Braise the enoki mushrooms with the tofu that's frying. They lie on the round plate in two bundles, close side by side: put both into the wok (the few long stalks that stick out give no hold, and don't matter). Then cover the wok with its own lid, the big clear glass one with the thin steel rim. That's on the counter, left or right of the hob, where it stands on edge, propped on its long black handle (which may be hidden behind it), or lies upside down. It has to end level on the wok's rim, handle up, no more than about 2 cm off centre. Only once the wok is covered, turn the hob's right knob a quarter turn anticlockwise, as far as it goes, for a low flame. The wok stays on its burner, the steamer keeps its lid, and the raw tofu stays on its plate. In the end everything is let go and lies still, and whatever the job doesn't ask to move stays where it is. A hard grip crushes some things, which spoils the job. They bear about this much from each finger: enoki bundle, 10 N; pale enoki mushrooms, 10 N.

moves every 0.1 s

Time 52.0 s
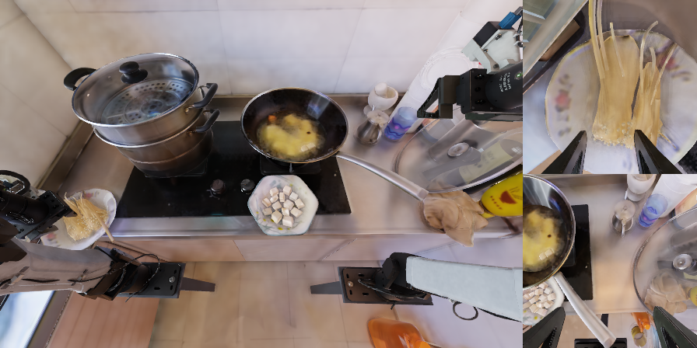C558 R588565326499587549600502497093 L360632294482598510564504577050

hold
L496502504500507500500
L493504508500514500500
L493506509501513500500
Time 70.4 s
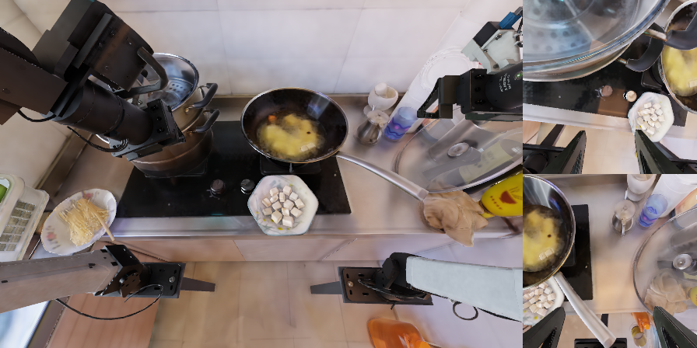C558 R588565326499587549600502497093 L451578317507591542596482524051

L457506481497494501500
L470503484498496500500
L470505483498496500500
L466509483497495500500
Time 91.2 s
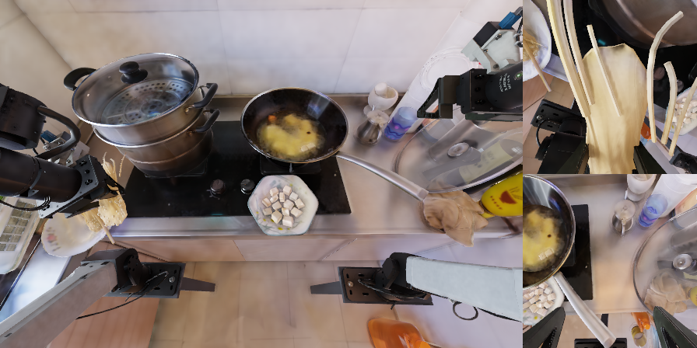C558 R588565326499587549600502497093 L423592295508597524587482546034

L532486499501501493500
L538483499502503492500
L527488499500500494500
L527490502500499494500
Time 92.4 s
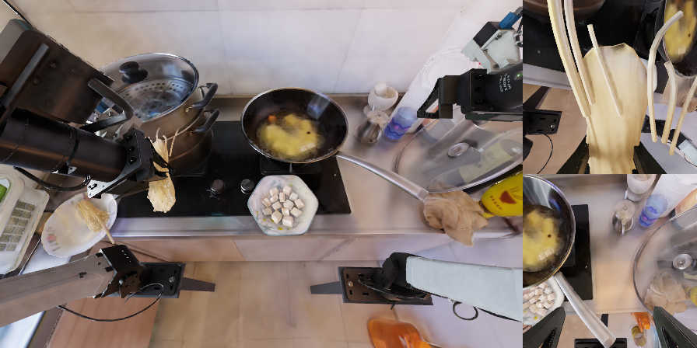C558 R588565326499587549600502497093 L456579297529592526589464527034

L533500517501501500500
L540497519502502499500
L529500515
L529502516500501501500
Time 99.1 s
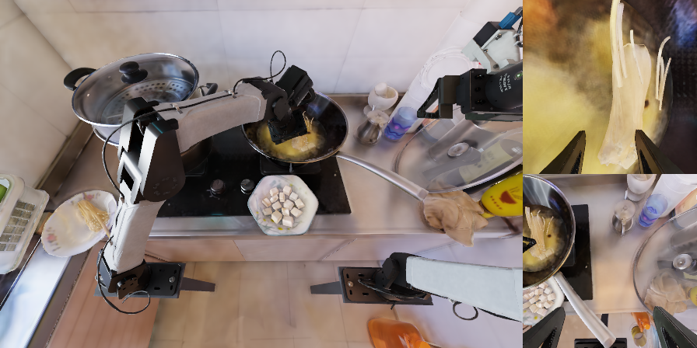C558 R588565326499587549600502497093 L524616359532587536593463506052

L461436458502494502500
L459440456502494502500
L458449453502494503500
L458456451501494503500
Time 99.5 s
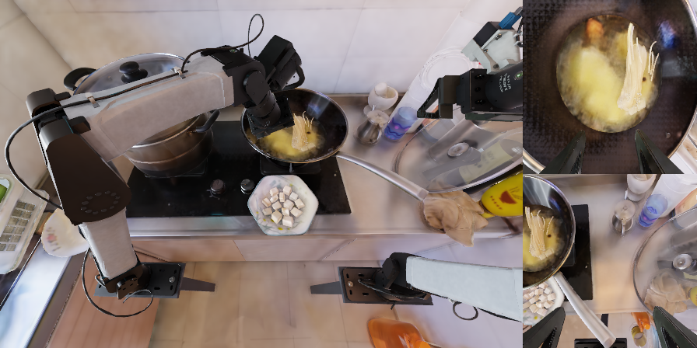C558 R588565326499587549600502497093 L509598348526588539594467511052

L461464457501494503500
L465470464501494501500
L467476467500495501500
L476485474499496501500
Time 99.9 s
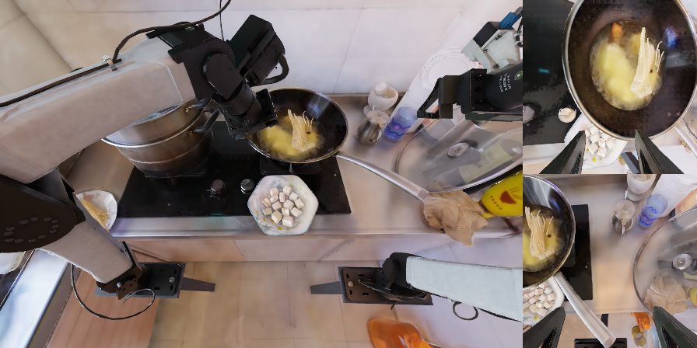C558 R588565326499587549600502497093 L498588339522588541594469515052

L475486475500497501500
L471487473500497502500
L464485469499496502500
L473485475500497500500
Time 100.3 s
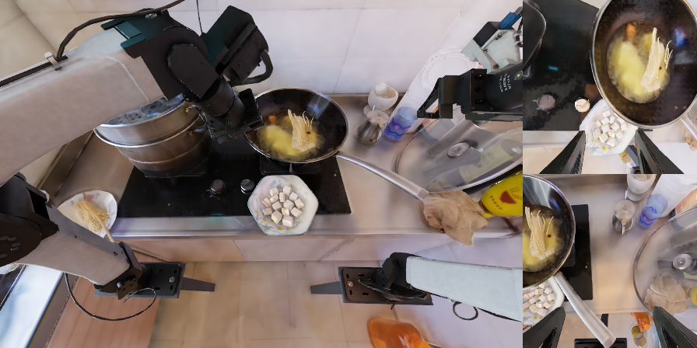C558 R588565326499587549600502497093 L489583332519589541594472518052

L471487477500496500500
L465492477499495501500
L458493475498495502500
L467493481499495500500
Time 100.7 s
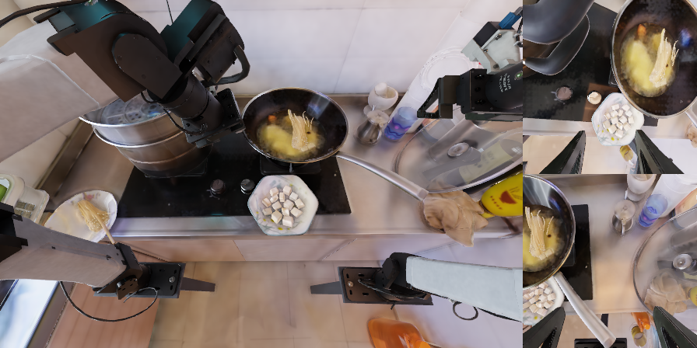C558 R588565326499587549600502497093 L480579326517590541594473521052

L465494483499495500500
L462498482498494501500
L455500480497494502500
L466498483498495500500
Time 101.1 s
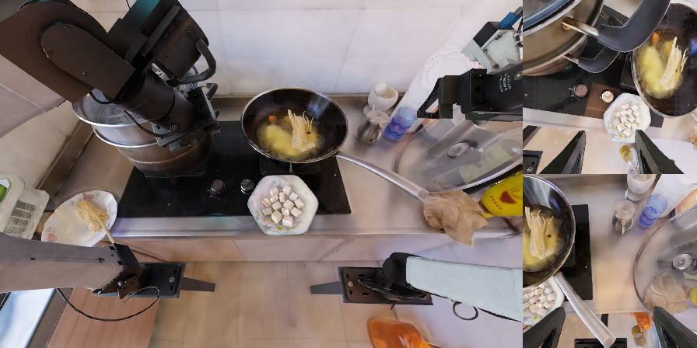C558 R588565326499587549600502497093 L469577323513590542593474527052

L466500482498496500500
L464504481497496501500
L457506478496495502500
L469504482497498501500
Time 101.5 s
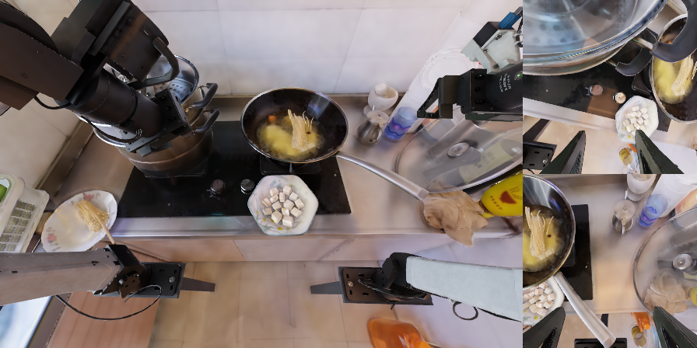C558 R588565326499587549600502497093 L456575319509590542591475534052

L470505482497498500500
L467509481496497501500
L460511478495496502500
L472508481497498501500
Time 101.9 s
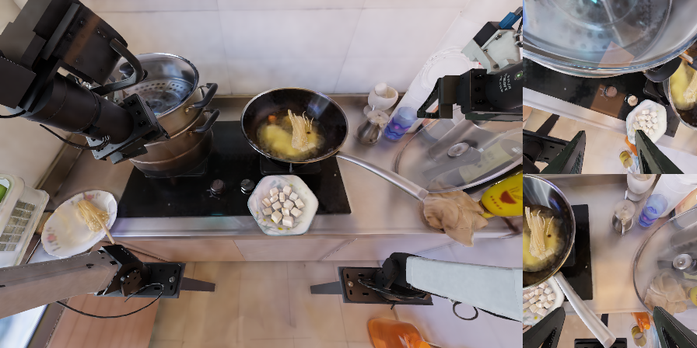C558 R588565326499587549600502497093 L445575316505591541589477540052

L472510482497498501500
L469515481495496501500
L462517479494495502500
L474513482496498501500
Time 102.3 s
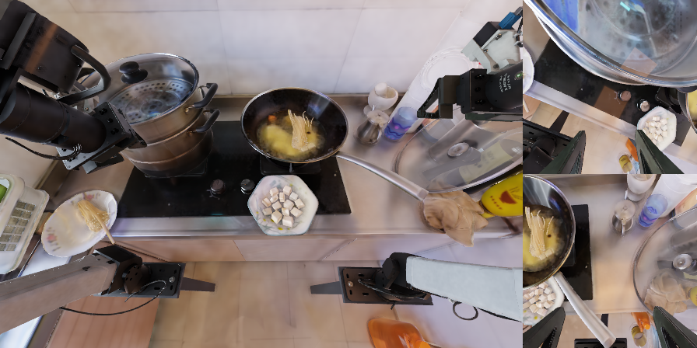C558 R588565326499587549600502497093 L433577312499592540585480548052

L475515483495498501500
L472520483494497501500
L466524482493495501500
L478519484495499501500
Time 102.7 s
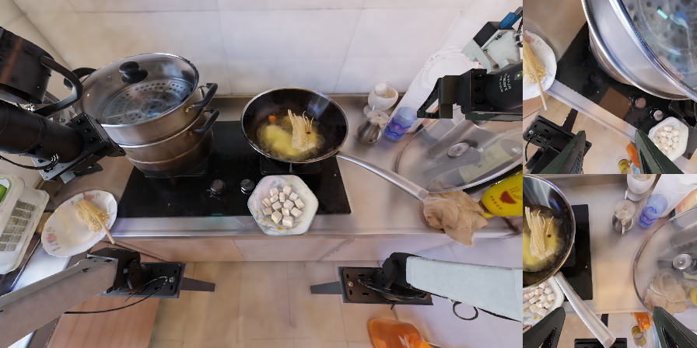C558 R588565326499587549600502497093 L421581309493593536580484557052

L480521487494500500500
L477526489493498500500
L472531490493496501500
L483524491495500500500
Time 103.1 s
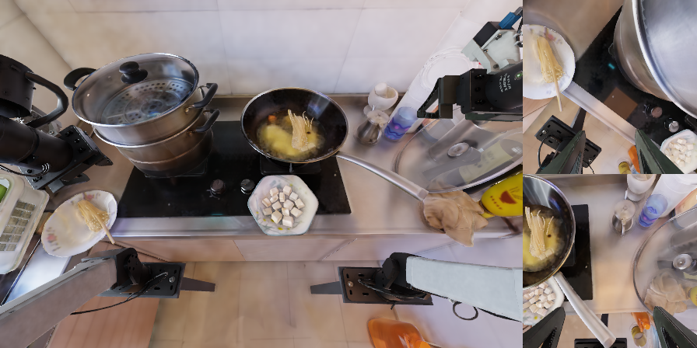C558 R588565326499587549600502497093 L411587307488595530576489564052

L484525492495501499500
L480528494495500499500
L476534494493498498500
L485528494493500498500
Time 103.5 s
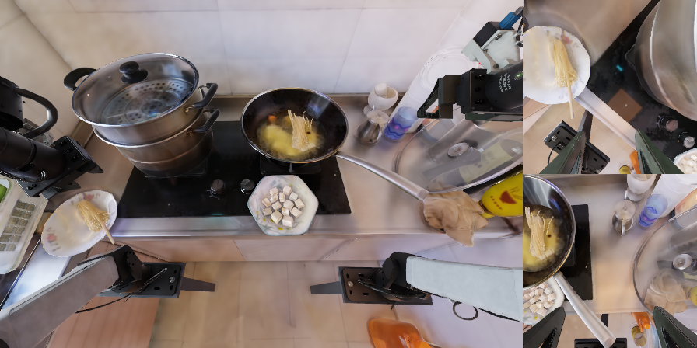C558 R588565326499587549600502497093 L401594306485596525572494569052

L486529495493501497500
L483532496494501497500
L478537495493499497500
L487530494494501496500
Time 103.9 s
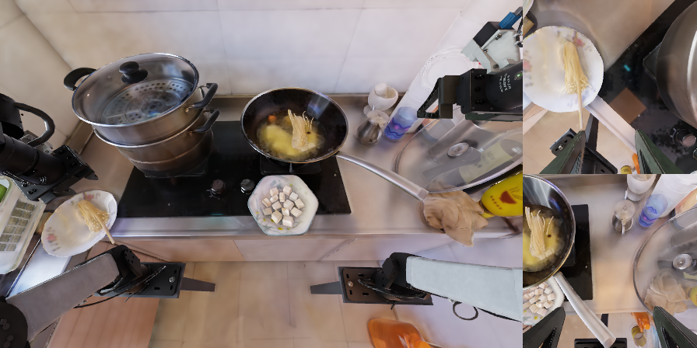C558 R588565326499587549600502497093 L392602306484597519569498572052

L488530494494501496500
L485532495495501496500
L480538495493499495500
L489531494494500495500
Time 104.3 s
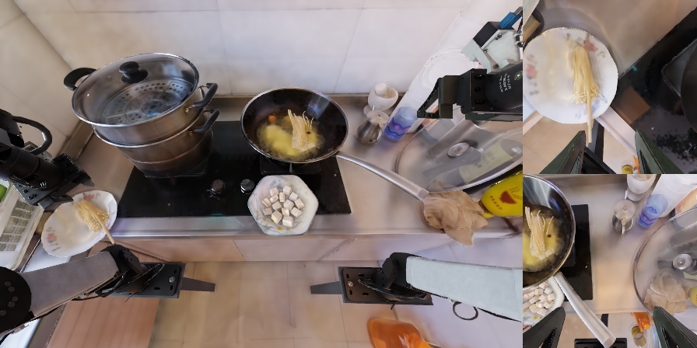C558 R588565326499587549600502497093 L384610306484598513567501574052

L490530494495501495500
L486532493496500496500
L483537493495500495500
L491532492495501495500
